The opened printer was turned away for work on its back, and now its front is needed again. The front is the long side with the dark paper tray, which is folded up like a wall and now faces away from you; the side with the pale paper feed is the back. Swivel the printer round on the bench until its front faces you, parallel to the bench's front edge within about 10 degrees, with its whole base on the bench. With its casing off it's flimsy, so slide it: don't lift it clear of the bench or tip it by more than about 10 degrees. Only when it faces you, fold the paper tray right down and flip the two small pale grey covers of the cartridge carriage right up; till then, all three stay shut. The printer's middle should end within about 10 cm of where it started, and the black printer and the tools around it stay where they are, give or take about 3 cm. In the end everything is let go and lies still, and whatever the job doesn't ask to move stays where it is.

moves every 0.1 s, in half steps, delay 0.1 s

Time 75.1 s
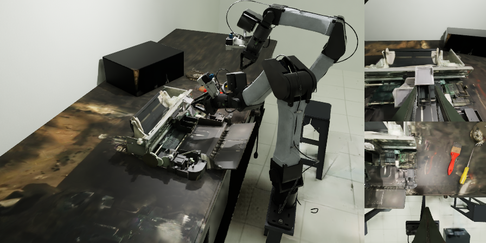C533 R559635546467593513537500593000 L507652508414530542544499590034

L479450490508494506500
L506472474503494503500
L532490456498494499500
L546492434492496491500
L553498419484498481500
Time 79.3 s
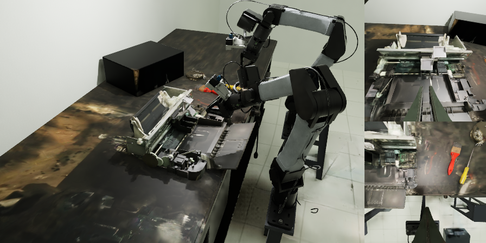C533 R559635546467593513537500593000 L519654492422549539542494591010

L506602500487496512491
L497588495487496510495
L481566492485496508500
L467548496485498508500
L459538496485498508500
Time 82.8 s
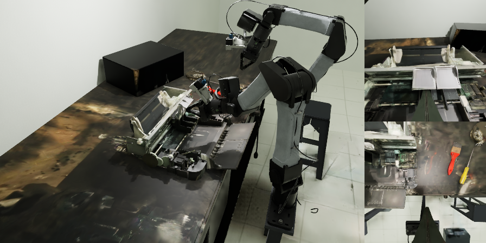C533 R559635546467593513537500593000 L500656501414533539542502591000

L482460509508498509500
L499464502506498508500
L515468494506498508500
L540476481506498505500
L561484465503496503500
L573484454500496494514
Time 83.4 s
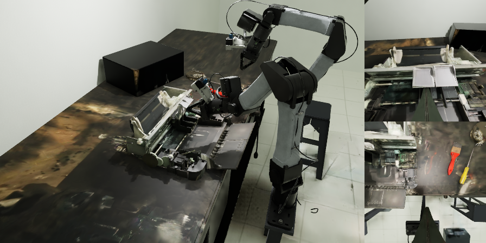C533 R559635546467593513537500593000 L504653500414531541543500590000

L571494444490496487508
L565478424486496473519
L563454407487496463514
L552434420499494467515
L541424451514494475508
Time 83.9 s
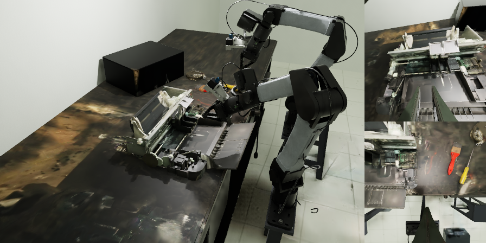C533 R559635546467593513537500593000 L518647481422555530541509591027

L525462479511498483500
L515494497508500491500
L509508508504502495500
L507510504
L506510502
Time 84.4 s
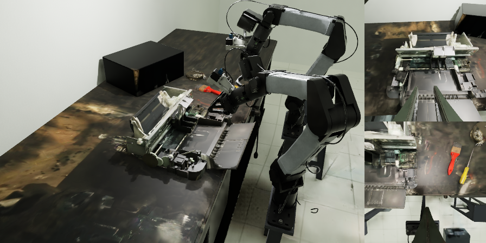C533 R559635546467593513537500593000 L520641479425558532540501592030

L506510502
L506510502
L506510502
L506510502
L506510502
L504510501
L504510501
L504510501
L504510501
L503510500
L503510500
L503510500
R500500500500500500540 L503510500498500499540
R500500500500500500540 L503510500497500497540
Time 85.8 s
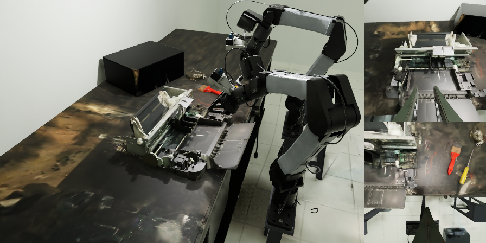C533 R559635546467593513537500593017 L521641479425558533540500592052

R500500500500500500540 L503510500496500499540
R500500500498500499540 L502508501497500500523
R500500500500500500540 L502508501497502500511
R498500499500500500524 L502508501
R498500499500500500509 L502508501
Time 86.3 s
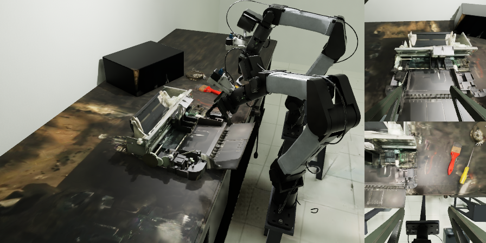C533 R559635546467593513537500593090 L521641479425558533540500592092

L502508501
L502508501
L502508501
L500508500
L502508501
L501510498
L501510498
L501510498
L501510498
L501510498
L501510498
L501510498
L501510498
L501510498
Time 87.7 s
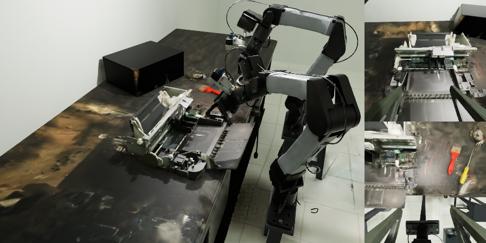C533 R559635546467593513537500593091 L521641479425558533540500592092

L501508498
L501504498
hold
hold
hold
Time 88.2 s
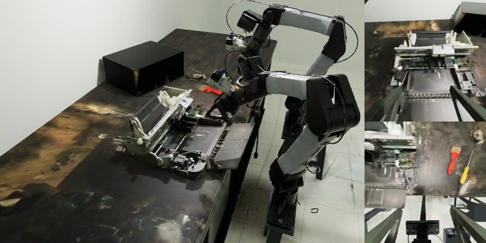C533 R559635546467593513537500593091 L521642479426558533541501591092

hold
hold
hold
hold
hold
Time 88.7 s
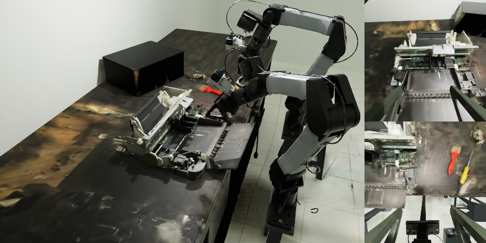C533 R559635546467593513537500593091 L521642479426558533541501591092

hold
hold
hold
hold
hold
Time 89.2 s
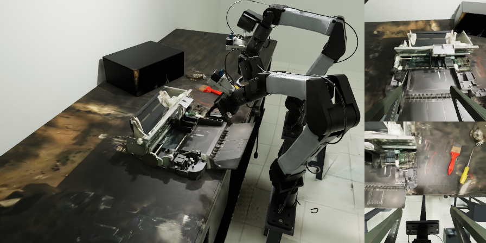C533 R559635546467593513537500593091 L521642479426558533541501591092

done
